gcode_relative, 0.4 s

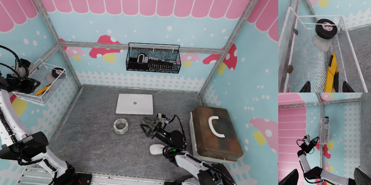R 265 -68 254, 47 87 16, 3 16 -99, 84. L 349 506 429, 79 9 -61, -9 -97 -25, 45. Camera -74 -62 874, 67 4 -74, 8 -100 1

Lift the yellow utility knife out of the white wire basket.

T1 G91 G1 X0.0 Y0.0 Z0.0 A0.0 B0.0 C0.0 S85.1
T2 G91 G1 X13.7 Y2.9 Z-30.0 A-1.4 B3.9 C-2.2 S45.4
